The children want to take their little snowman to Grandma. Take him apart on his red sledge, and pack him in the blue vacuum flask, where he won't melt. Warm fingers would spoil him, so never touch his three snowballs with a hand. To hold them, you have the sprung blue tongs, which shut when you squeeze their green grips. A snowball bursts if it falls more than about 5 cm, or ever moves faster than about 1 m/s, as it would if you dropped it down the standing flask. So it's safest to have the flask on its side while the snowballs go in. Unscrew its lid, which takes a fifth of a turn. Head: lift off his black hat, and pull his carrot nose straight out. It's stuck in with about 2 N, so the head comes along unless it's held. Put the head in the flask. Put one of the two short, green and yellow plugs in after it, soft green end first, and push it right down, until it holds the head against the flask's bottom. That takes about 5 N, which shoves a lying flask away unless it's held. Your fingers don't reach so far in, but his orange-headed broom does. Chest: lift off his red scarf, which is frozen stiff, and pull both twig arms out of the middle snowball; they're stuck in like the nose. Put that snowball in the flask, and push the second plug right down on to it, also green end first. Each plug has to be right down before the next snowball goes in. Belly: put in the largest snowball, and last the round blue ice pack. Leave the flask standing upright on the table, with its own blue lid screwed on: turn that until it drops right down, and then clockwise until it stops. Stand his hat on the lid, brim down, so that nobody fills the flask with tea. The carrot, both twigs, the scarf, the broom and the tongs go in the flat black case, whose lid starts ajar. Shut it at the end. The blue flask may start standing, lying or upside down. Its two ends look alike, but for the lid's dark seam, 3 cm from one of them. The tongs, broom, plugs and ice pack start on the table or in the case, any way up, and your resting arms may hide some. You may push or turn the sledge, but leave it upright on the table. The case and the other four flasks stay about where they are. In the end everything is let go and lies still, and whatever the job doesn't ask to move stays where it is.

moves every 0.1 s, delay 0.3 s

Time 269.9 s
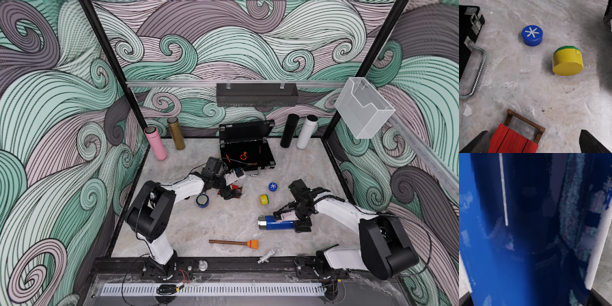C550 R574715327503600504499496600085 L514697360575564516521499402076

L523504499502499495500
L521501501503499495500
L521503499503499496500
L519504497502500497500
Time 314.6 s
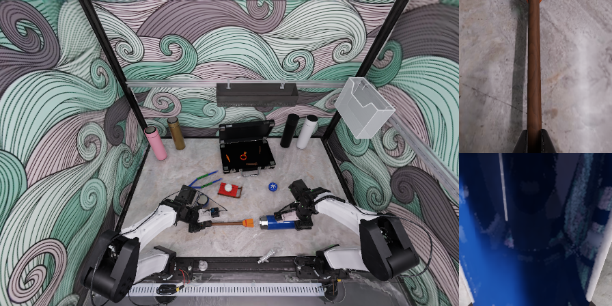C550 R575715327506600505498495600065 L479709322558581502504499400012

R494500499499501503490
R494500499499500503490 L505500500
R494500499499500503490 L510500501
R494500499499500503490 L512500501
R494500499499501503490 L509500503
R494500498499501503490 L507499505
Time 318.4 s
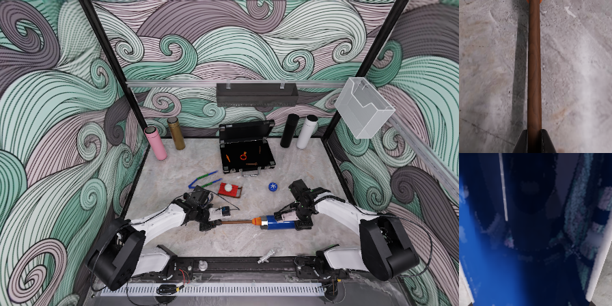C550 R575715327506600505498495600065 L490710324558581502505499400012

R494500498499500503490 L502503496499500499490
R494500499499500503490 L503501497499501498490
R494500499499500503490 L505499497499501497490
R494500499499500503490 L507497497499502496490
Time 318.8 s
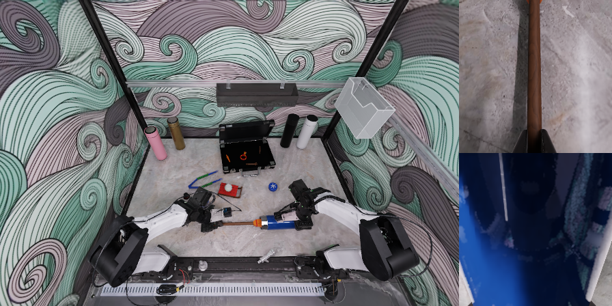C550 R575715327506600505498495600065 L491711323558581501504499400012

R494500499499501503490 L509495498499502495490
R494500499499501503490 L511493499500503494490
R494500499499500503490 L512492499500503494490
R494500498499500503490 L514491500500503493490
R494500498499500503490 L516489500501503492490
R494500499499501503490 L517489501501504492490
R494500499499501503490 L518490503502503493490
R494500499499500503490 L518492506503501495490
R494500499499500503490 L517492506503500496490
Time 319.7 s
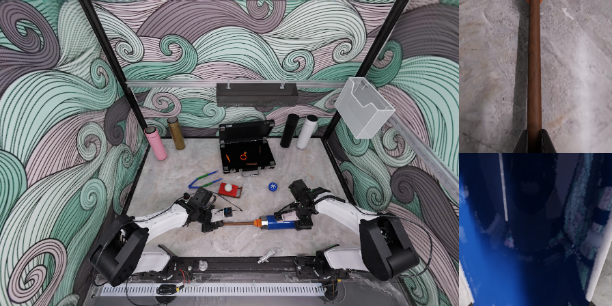C550 R575715327506600505498495600065 L492711323559581501504498400012

R494500498499500503490 L516493506503500496490
R494500498499501503490 L516493506503500496490
R494500499499501503490 L517493506503500496490
R494500499499500503490 L517493506503500496490
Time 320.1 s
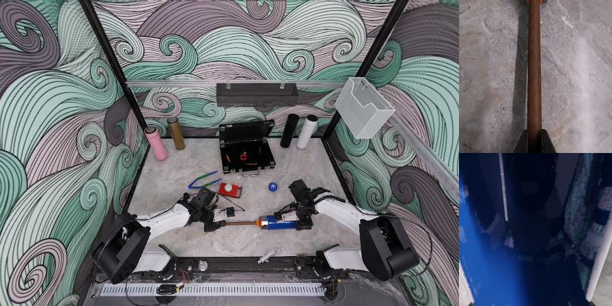C550 R575715327506600505498495600065 L495711323559581501504499400012

R494500499499500503490 L517493506503500496490
R494500499499500503490 L517493506502500496490
R494500499499501503490 L517493506502500496490
R494500499499500503490 L517493506502500496490
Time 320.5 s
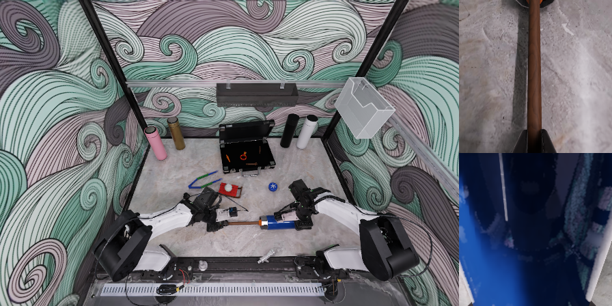C550 R575715327506600505498495600065 L498710324559581502504499400012

R494500499499500503490 L517494506503500496490
R494500498499500503490 L517494506503500496490
R494500498499501503490 L518493506503500496490
R494500499499501503490 L517493506503500496490
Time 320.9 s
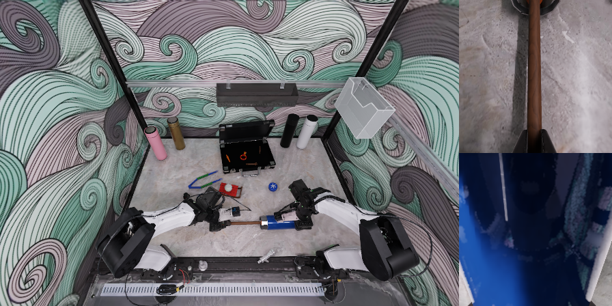C550 R575715327506600505498495600065 L500710324559581501504499400012

R494500499499500503490 L517493506503500496490
R494500499499500503490 L517493506503500496490
R494500499499500503490 L517493506503500496490
R494500499499501503490 L518493506503500496490
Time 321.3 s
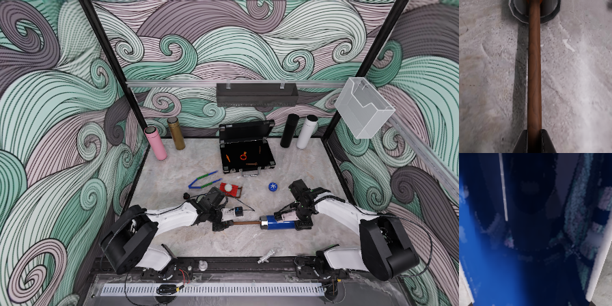C550 R575715327506600505498495600065 L503710324559581501504499400012

R494500499499501503490 L518494506502500496490
R494500499499500503490 L518493506502500496490
R494500499499500503490 L521492506503500496490
R494500498499500503490 L500500500500500500490
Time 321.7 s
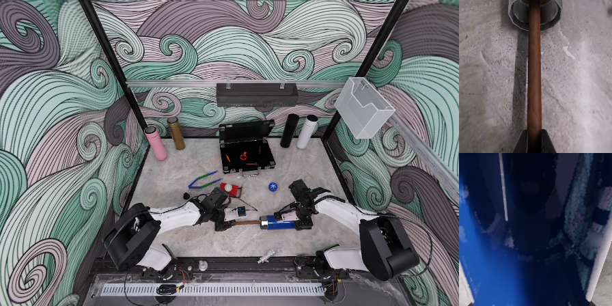C550 R575715327506600505498495600065 L505710324559581501504499400012

R494500498499501503490 L500500500500500500490
R494500499499501503490
R494500499499500503490 L502499499
R494500499499500503490 L486500497500501502490
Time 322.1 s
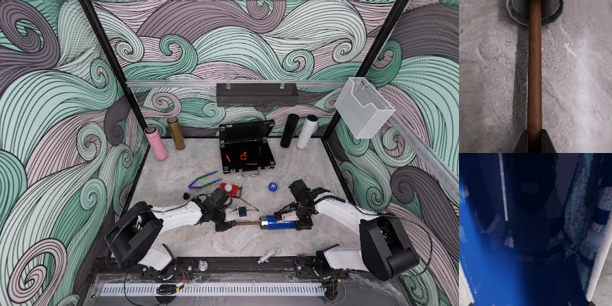C550 R575715327506600505498495600065 L505711324557582501505498400012

R494500499499500503490 L471501494499502505490
R494500498499501503490 L463502491499502507490
R494500498499501503490 L459502484496504504490
R494500499499500503490 L458504478493505501490
R494500499499500503490 L457503481494504500490
R494500499499500503490 L459502483496504499490
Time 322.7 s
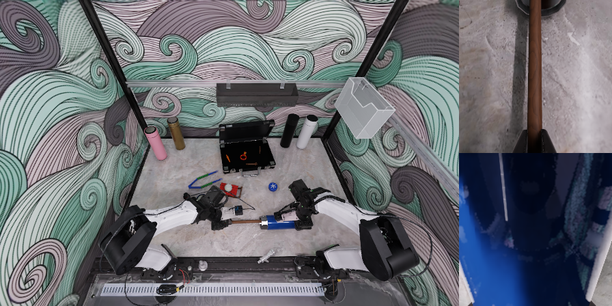C550 R575715327506600505499495600065 L498709325555584503505500400012

R494500499499500503490 L462496489498504499490
R494500498499500503490 L464491494500503499490
R494500498499500503490 L474490504502502499490
R494500499499500503490 L485489511503502498490
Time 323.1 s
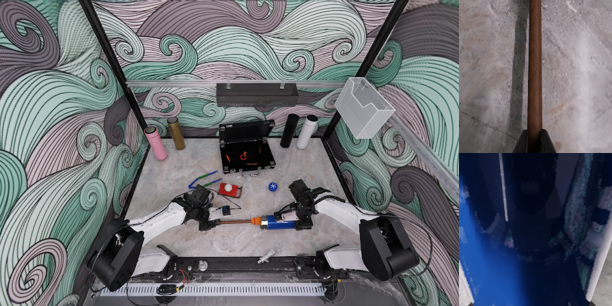C550 R575715327506600505499495600065 L485708324555584503507499400012

R494500499499500503490 L496487522505502496490
R494500499499500503490 L502486529506500494490
R494500498499500503490 L505487532506499493490
R494500498499500503490 L507485536508498491490
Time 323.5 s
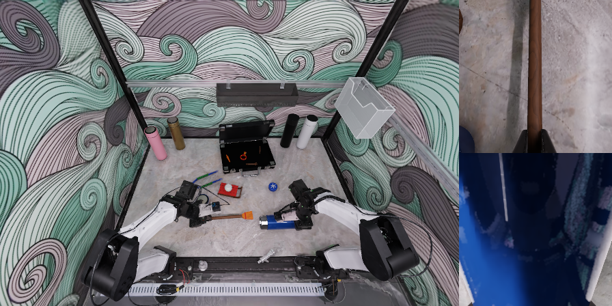C550 R575715327506600505499495600065 L478705330555583509510504401012

R494500498499500503490 L508484539509498491490
R494500499499500503490 L509483541510498490490
R494500499499500503490 L509482542510497490490
R494500499499500503490 L509482542510497490490
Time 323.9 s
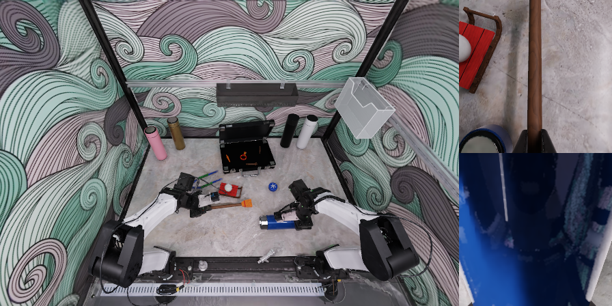C550 R575715327506600505499495600065 L478701341558580517515511402012

R494500498499500503490 L509482542510496491490
R494500498499500503490 L509482543510496491490
R494500499499500503490 L512483543508496491490
R494500499499500503490 L514485543507496492490
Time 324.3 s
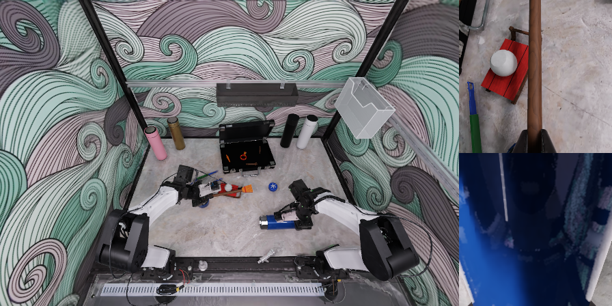C550 R575715327506600505499495600065 L480697354561574527519519404012

R494500498499500503490 L517488543505496493490
R494500498499500503490 L519490542503495494490
R494500499499500503490 L522494541500495496490
R494500499499500503490 L523497539498494497490
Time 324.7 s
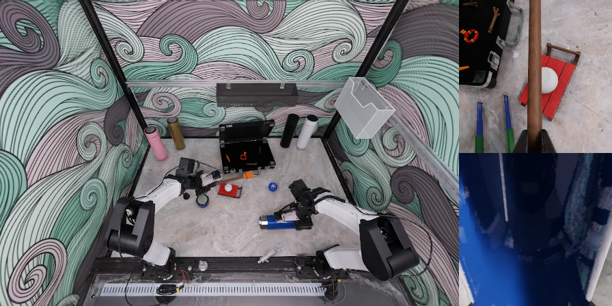C550 R575715327506600505499495600065 L483694368564569536525525407012

R494500498499500503490 L524502537496493499490
R494500498499500503490 L523506535494492501490
R494500498499500503490 L524510533491492502490
R494500499499500503490 L524512532489492503490
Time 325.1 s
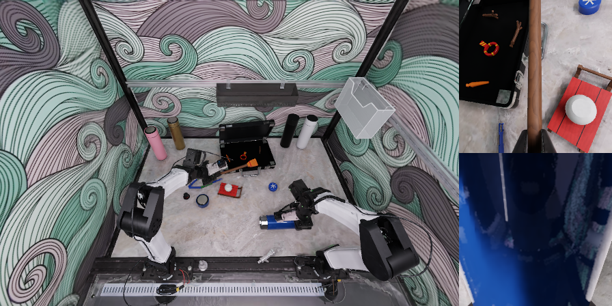C550 R575715327506600505499495600065 L490692381564567538530523408012

R494500499499500503490 L523515529487492504490
R494500498499500503490 L523518526486492505490
R494500499499500503490 L522520524485493505490
R494500498499500503490 L522521523484493505490
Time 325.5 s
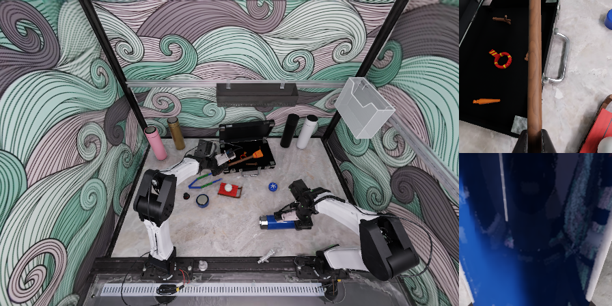C550 R575715327506600505499495600065 L499693394561569538535519408012

R494500498499500503490 L521521523484492506490
R494500499499500503490 L520522521484492506490
R494500499499500503490 L518526517484493506490
R494500498499500503490 L515530513485494506490
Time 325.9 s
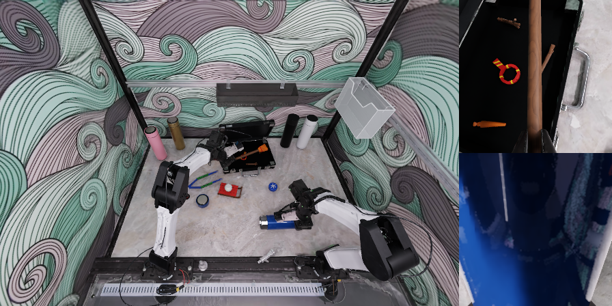C550 R575715327506600505499495600065 L508695405558574534540511409012

R494500498499500503490 L507529503487495505490
R494500498499500503490 L500532495489497505490
R494500498499500503490 L496532491491498504490
R494500498499500503490 L498530495495499503490
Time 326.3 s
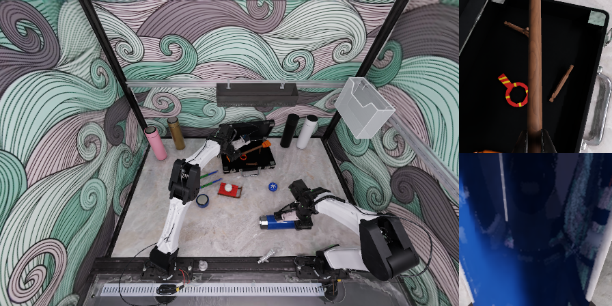C550 R575715327506600505499495600065 L515699414554578530545504411012

R494500499499500503490 L499530497496499502490
R494500499499500503490 L499528497497499502490
R494500499499500503490 L499527497497499502490
R494500499499500503490 L499526497497499502490
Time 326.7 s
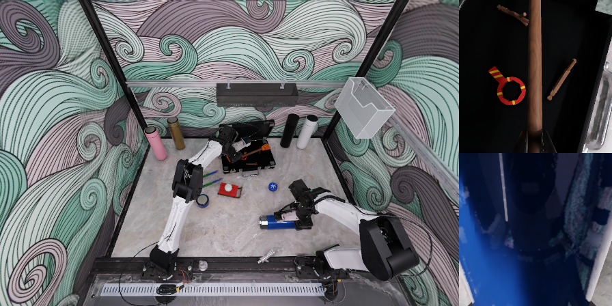C550 R575715327506600505499495600065 L515703412552581527546500411012

R494500498499500503490 L500526498
R494500498499500503490 L500527497
R494500499499500503490 L500528497498500502490
R494500499499500503490 L499526496498500502490
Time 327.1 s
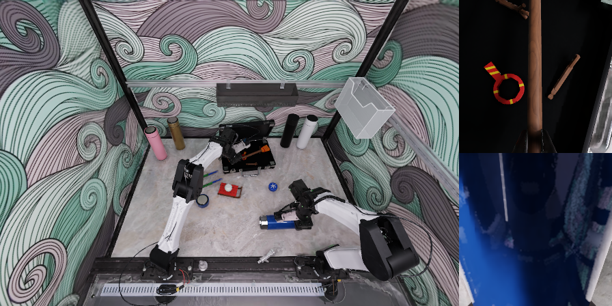C550 R575715327506600505499495600065 L515706412552581527546500411012

R494500499499500503490 L500522497
R494500498499500503490 L500519497
R494500498499500503490 L500517497
R494500498499500503490 L500517496
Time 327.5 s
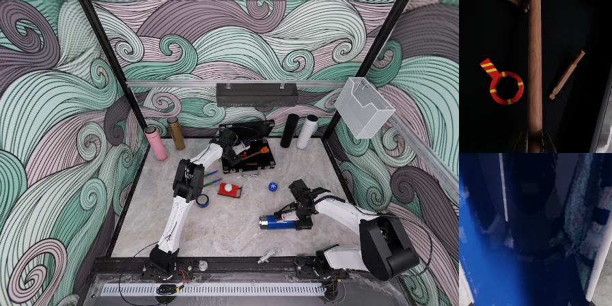C550 R575715327506600505499495600065 L515709412552581527546500411012

R494500498499500503490 L500518496497500502490
R494500499499500503490 L500516496497500502490
R494500499499500503490 L500511497
R494500499499500503490 L499504499
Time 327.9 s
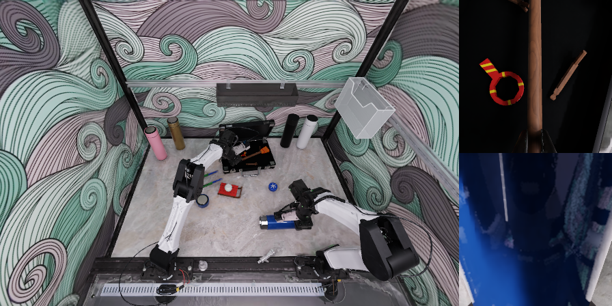C550 R575715327506600505499495600065 L515711412551582527546500411012

R494500498499500503490 L499498500
R494500499499500503490 L499498500
R494500498499500503490 L499498500
R494500499499500503490 L499498500
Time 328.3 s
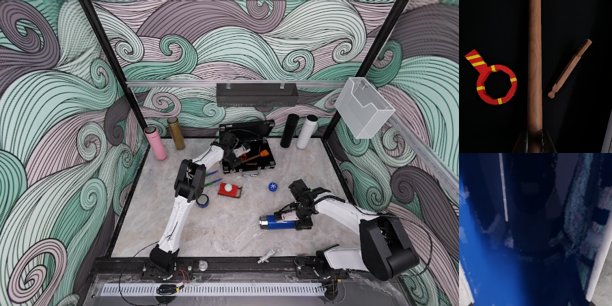C550 R575715327506600505499495600065 L515714411550583525546499411012

R494500498499500503490 L499498500
R494500498499500503490 L499498500
R494500499499500503490 L499498500
R494500499499500503490 L499498500
R494500499499500503490 L500498500
R494500498499500503490 L500498500
R494500498499500503490 L500498499
R494500498499500503490 L500498500
R494500499499500503490
R494500499499500503490 L500498500
R494500498499500503490 L500498500
R494500498499500503490 L500498500
R494500498499500503490
R494500499499500503490 L500498500500500500515
R494500499499500503490 L500498500500500500515
R494500499499500503490 L500498500500500500513
R494500499499500503490 L500497501
R494500498499500503490 L501497502
R494500498499500503490 L501497502
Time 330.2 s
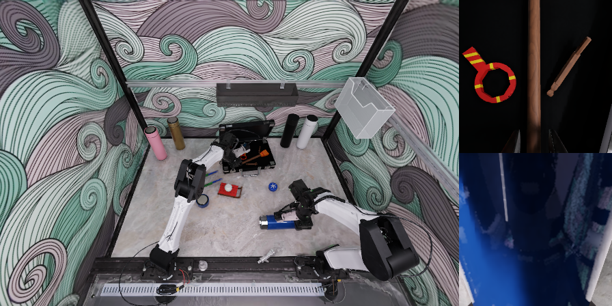C550 R575715327506600505499495600065 L514715411550583524546498411025

R494500498499500503490 L491476503503500499500
R494500499499500503490 L481455503504500500500
R494500499499500503490 L479449494502502498500
R494500498499500503490 L477448488501503496500
R494500498499500503490 L477458487503504495500
R494500498499500503490 L477475484504504494500
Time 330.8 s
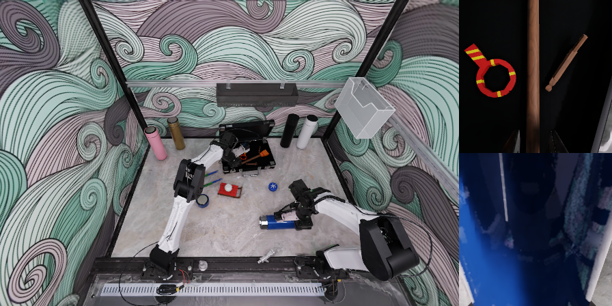C550 R575715327506600505499495600065 L512709410549584524547498412025

R494500499499500503490 L474493480502504496500
R494500499499500503490 L472499480502503496500
R494500499499500503490 L470500481502503496500
R494500498499500503490 L470499481503503495500
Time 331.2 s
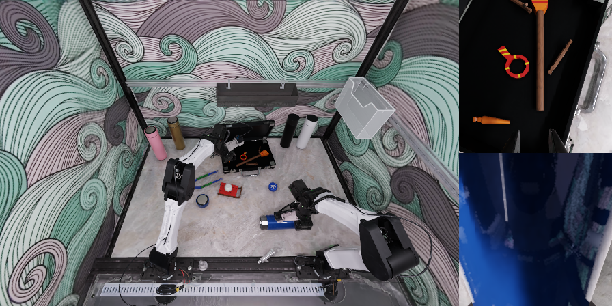C550 R575715327506600505499495600065 L503698406552581526547499412025

R494500498499500503490 L470498482504503494500
R494500498499500503490 L470498483505504494500
R494500498499500503490 L470499483506505493500
R494500499499500503490 L471499483506505493500
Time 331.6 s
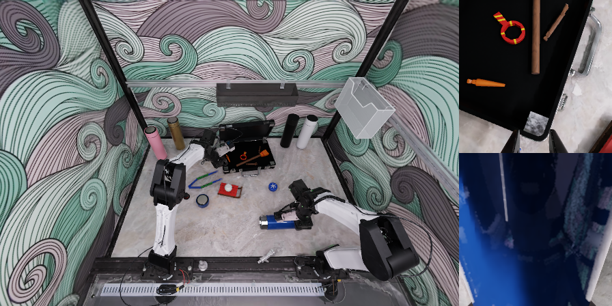C550 R575715327506600505499495600065 L491700399553581525548496412025

R494500499499500503490 L471501482506506493500
R494500499499500503490 L472502482506506493500
R494500498499500503490 L473505482506506493500
R494500498499500503490 L475507482506506494500
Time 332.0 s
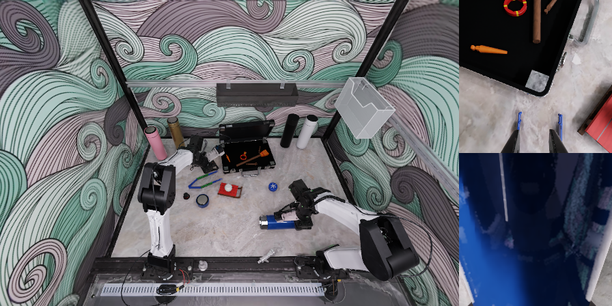C550 R575715327506600505499495600065 L480702393556579527548496412025

R494500498499500503490 L485504486505506495500
R494500499499500503490 L489503488505506495500
R494500498499500503490 L491503489505506495500
R494500499499500503490 L489504488504505495500
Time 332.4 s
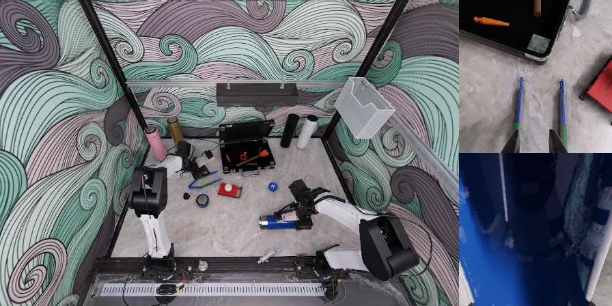C550 R575715327506600505499495600065 L469705388558576528547496412025

R494500499499500503490 L490505488503504495500
R494500498499500503490 L495502491503504496500
R494500498499500503490 L498501492503504496500
R494500498499500503490 L498500492503504496500
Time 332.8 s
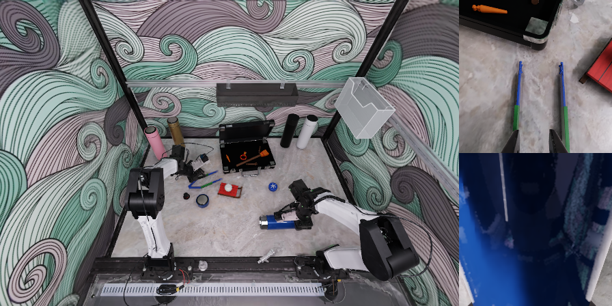C550 R575715327506600505499495600065 L465707386560575528545497411025

R494500499499500503490 L497501491502503496500
R494500499499500503490 L496502491502503496500
R494500499499500503490 L496502491502503496500
R494500498499500503490 L497501491502503496500
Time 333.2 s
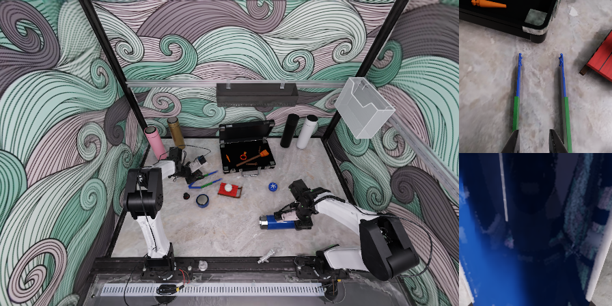C550 R575715327506600505499495600065 L463708385561574528544498410025

R494500498499500503490 L500500492502503496500
R494500499499500503490 L502499493501503496500
R494500498499500503490 L503498494501503496500
R494500498499500503490 L503498494501502497500
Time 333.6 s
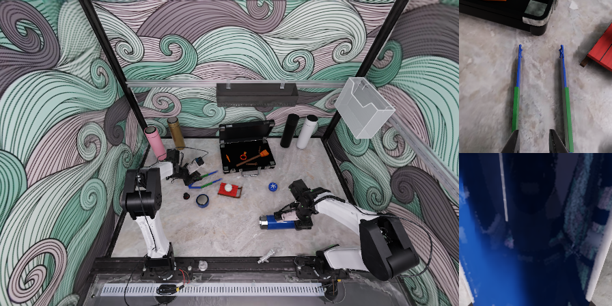C550 R575715327506600505499495600065 L461709384562573529544498410025

R494500498499500503490 L503498495501502497500
R494500499499500503490 L503498495501502497500
R494500498499500503490 L502499495501502497500
R494500499499500503490 L502499496
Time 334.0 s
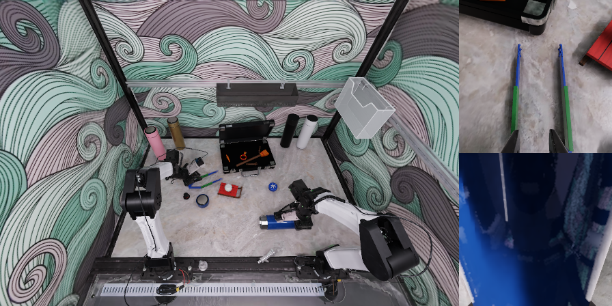C550 R575715327506600505499495600065 L461709383562573528543499410025

R494500499499500503490 L501499498
R494500499499500503490
R494500498499500503490
R494500498499500503490
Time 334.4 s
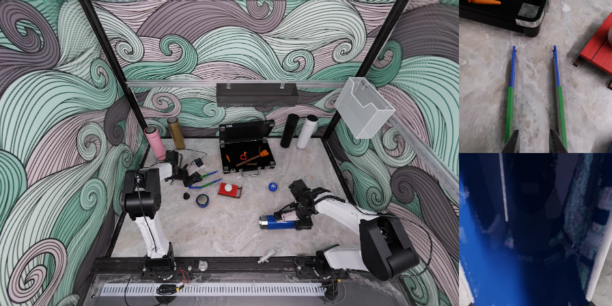C550 R575715327506600505499495600065 L462709382565571528541498409025

R494500498499500503490
R494500499499500503490 L500501500500500500540
R494500499499500503490 L500501500500500500540
R494500499499500503490 L500501500500500500537
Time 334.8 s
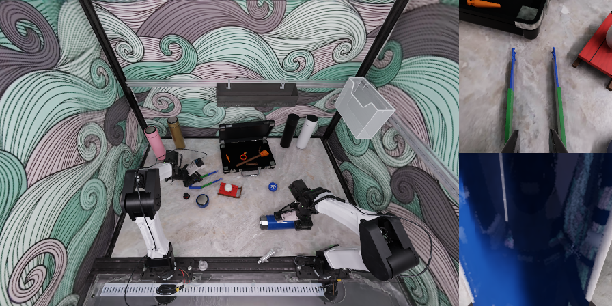C550 R575715327506600505499495600065 L462709382565571528541498409025

R494500498499500503490 L500501500499500500517
R494500498499500503490 L500501500499500500509
R494500499499500503490
R494500499499500503490
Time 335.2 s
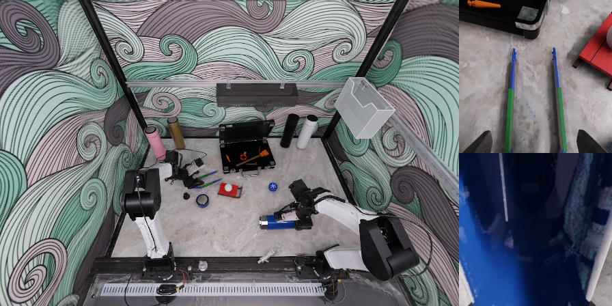C550 R575715327506600505499495600065 L462709382565571528541499409080

R494500499499500503490
R494500498499500503490 L506508502
R494500498499500503490 L511514503
R494500498499500503490 L511515504
R494500499499500503490 L511521503
R494500498499500503490 L510524502497498501500
R494500498499500503490 L508524502497498501500
